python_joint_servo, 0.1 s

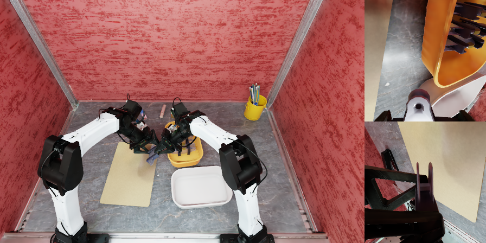R joints 31 119 96 -50 -49 48, 320 35 147, -22 74 -64, -24 -68 -70, 7. L joints -22 113 91 -56 34 -40, 349 62 126, -6 -57 -82, 25 -80 55, 58. Camera -128 -62 888, 63 0 -77, 0 -100 0
right.servo_j([0.544, 2.068, 1.682, -0.880, -0.851, 0.840])
right.gripper.move(0.007)
left.servo_j([-0.383, 1.973, 1.585, -0.976, 0.589, -0.693])
left.gripper.move(0.058)

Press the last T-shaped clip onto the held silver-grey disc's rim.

right.servo_j([0.536, 2.077, 1.697, -0.860, -0.801, 0.869])
right.gripper.move(0.000)
left.servo_j([-0.404, 1.951, 1.558, -0.984, 0.580, -0.710])
left.gripper.move(0.018)
